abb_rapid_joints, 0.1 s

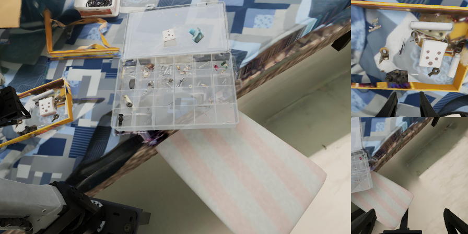R joints -12 77 98 -83 -6 -10, 278 -273 325, 47 0 -88, -1 -100 -1, 93. L joints 54 93 60 -49 2 18, 184 473 77, 11 8 -99, 59 -81 0, 33. Camera 54 -6 559, 37 17 -91, 20 -97 -10
T_ROB_R: MoveAbsJ [-11.8,77.2,98.3,-83.4,-5.7,-10.2], vmax, fine, tool0;
T_ROB_R: g_MoveTo 93.0;
T_ROB_L: MoveAbsJ [54.4,93.2,60.0,-48.9,2.5,17.8], vmax, fine, tool0;
T_ROB_L: g_MoveTo 32.8;

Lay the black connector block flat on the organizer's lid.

T_ROB_R: g_MoveTo 93.2;
T_ROB_L: MoveAbsJ [57.0,95.2,61.6,-48.4,3.5,22.4], vmax, fine, tool0;
T_ROB_L: g_MoveTo 32.7;
